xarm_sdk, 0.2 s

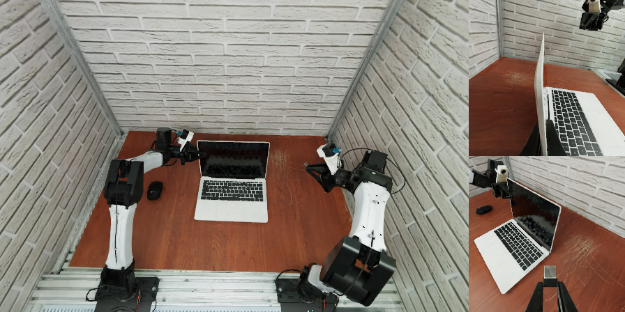R 328 -319 266, 64 64 -43, 70 -71 -1, 13. L 491 81 140, -7 -100 -2, -98 6 19, 5. Camera -122 -45 882, 63 -1 -78, 1 -100 2
right.set_servo_cartesian([327.9, -318.9, 265.7, -178.5, -64.4, 43.4])
right.set_gripper_position(125)
left.set_servo_cartesian([491.3, 81.3, 139.9, 96.2, -79.2, -9.8])
left.set_gripper_position(49)

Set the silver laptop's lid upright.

right.set_servo_cartesian([327.9, -318.9, 265.7, -178.3, -64.5, 43.3])
right.set_gripper_position(60)
left.set_servo_cartesian([486.6, 79.4, 144.2, 110.3, -83.2, -21.4])
left.set_gripper_position(0)
